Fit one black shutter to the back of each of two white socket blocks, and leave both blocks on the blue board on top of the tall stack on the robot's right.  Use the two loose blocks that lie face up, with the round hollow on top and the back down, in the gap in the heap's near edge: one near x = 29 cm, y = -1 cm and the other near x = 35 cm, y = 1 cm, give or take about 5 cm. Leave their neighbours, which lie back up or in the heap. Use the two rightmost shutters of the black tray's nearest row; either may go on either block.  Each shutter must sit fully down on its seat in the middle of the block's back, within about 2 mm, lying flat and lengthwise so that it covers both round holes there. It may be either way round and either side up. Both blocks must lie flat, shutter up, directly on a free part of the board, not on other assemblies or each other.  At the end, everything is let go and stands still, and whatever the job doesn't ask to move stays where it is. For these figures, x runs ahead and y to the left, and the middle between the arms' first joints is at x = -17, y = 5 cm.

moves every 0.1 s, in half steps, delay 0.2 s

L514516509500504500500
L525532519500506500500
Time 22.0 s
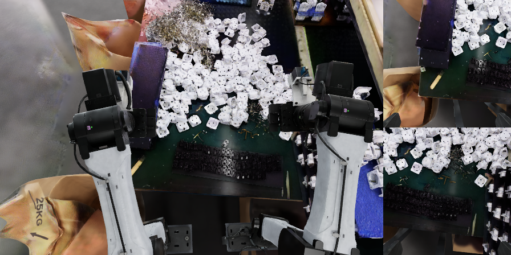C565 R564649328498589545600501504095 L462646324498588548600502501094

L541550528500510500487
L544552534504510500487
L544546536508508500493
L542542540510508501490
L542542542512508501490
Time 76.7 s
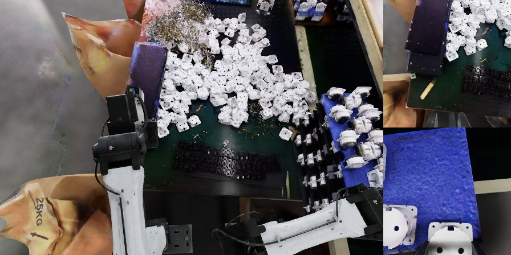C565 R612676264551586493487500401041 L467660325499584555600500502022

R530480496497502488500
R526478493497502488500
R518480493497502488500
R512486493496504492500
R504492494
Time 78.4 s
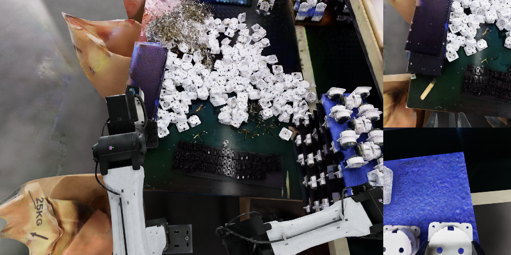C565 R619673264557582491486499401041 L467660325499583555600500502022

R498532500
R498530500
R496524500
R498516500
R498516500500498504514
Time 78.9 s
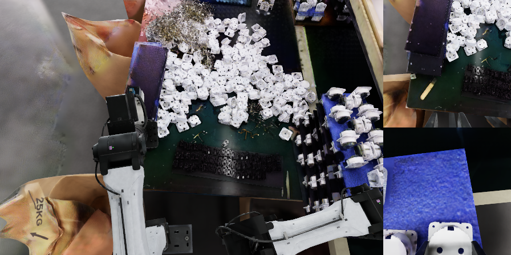C565 R619676264556582491486499401041 L467660325499583555600500502022

R496516500500498504514
R496518500500498504509
R494516502
R496508502
R498502504
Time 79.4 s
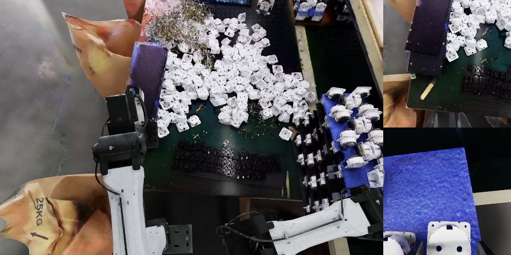C565 R619677263556582491485499401053 L467660325499583555600500502022

hold
hold
hold
hold
R500490502
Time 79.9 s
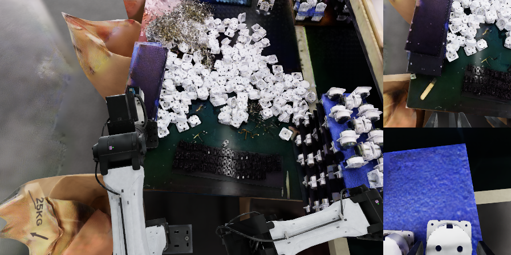C565 R619678264556583491486499401053 L467660325499583555600500502022

R500482500
R496460502
R492440504500498500500
R471448525500484498500
R448472543500472498500
R448494537500474502500
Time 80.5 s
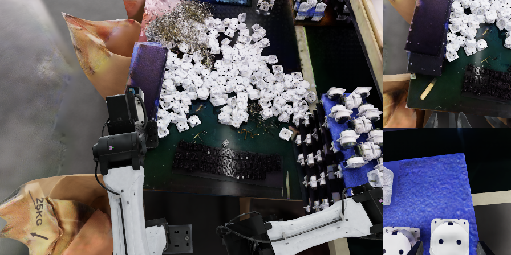C565 R619672264558581493487500401053 L467660325499583555600500502022

R444502539498472500500
R442510545498470502500
R446512543496470502500
R446510541496472500500
R446506543496472498500
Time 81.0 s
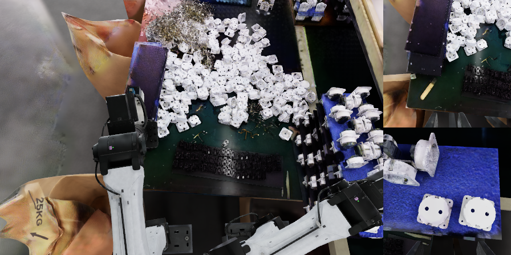C565 R609668275561579508510502400053 L467660325499583555600500502022

R452508540496476498500
R452512538494476500500
R450518536492474500500
R461516526492480498500
R461522520490478499500
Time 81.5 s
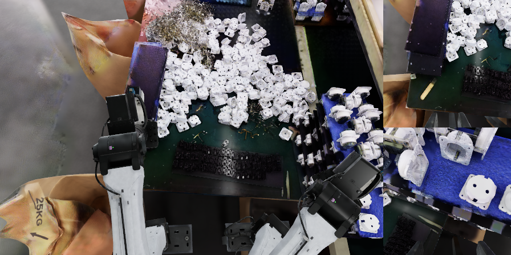C565 R598669286559577524535502406053 L467660325499583555600500502022

R461528520488476499500
R453542524486466503495
R453552522484464505495
R459558516480462507494
R459562520480458509500
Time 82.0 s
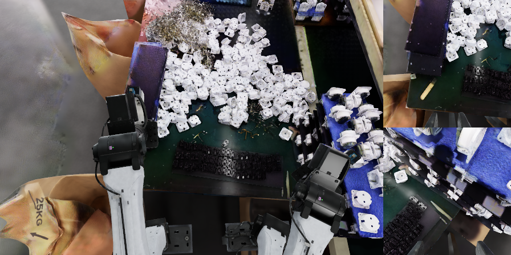C565 R588675293551579533557498418051 L467660325499583555600500502022

R461564526479454511495
R459566528479452513500
R458568532477450513495
R456566532479450513500
R456566532479450513495
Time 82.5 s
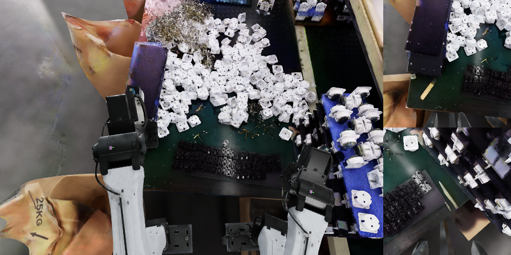C565 R581686296538586533574492434044 L467660325499583555600500502022

R456564532481450513500
R458566532481450513495
R458566532481450515500
R460570532483452513494
R464574534485456511495
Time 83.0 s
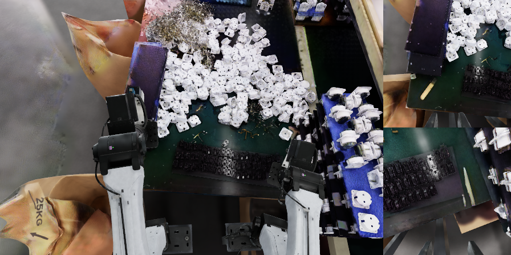C565 R573702301519595527593492463036 L467660325499583555600500502022

R468570530490462509500
R477570527496470508500
R481574523498476506500
R483572519498482506500
R485568513500486504500
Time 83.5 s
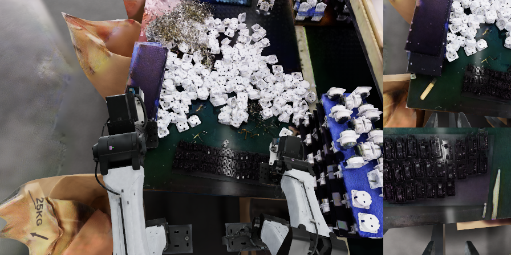C565 R568716305507598518599495485031 L467660325499583555600500502022

R489558511504490502500
R492552508504492502500
R492544506504494502500
R494534506
R494528506
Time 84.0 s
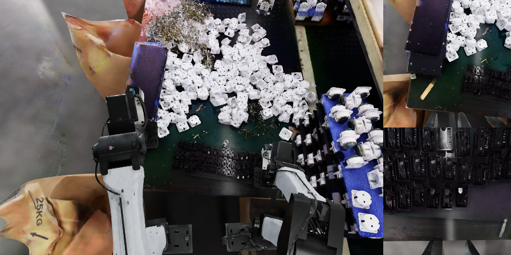C565 R566731305504599516600497493031 L467660325499583555600500502022

R494524506
R494524502
R492522498
R492522496
R492524494
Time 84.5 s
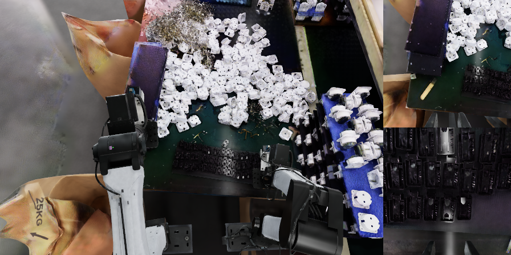C565 R566736306504598519600497493031 L467660325499583555600500502022

R492520494
R492514494
R492508494
R492506492496498504500
R491508488494498504500
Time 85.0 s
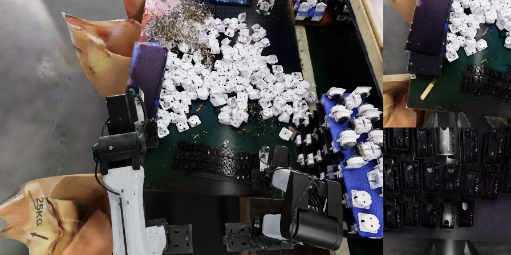C565 R566738307504598520600497493031 L467660325499583555600500502022

R491508488492498504500
R493508488494498502500
R493504490
R496502494
R498500496
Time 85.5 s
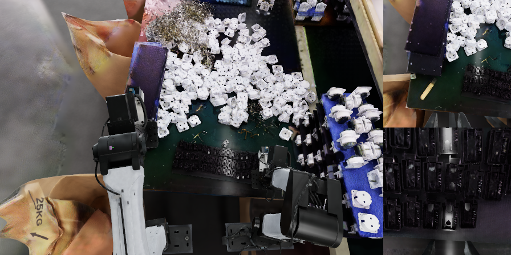C565 R566739307504598519600498494031 L467660325499583555600500502022

hold
hold
hold
hold
hold
R500504498496500502500
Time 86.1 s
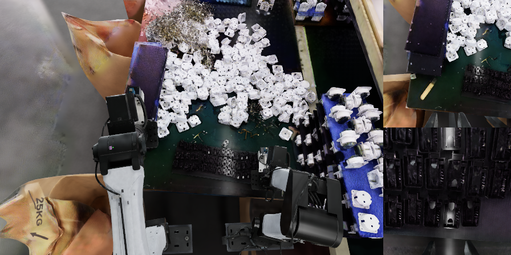C565 R565739306503598518600498495031 L467660325499583555600500502022

R498510494494500502500
R498514494490500503500
R500516496490500503500
R502512504492500502500
R503510510494500502500
R503508512
R503508510496500502500
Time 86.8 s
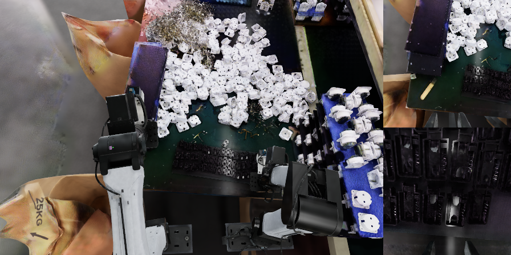C565 R565742303501599511600499495031 L467660325499583555600500502022

R503506510
R503506512498500500500
R503504512
R503502512
R505500512
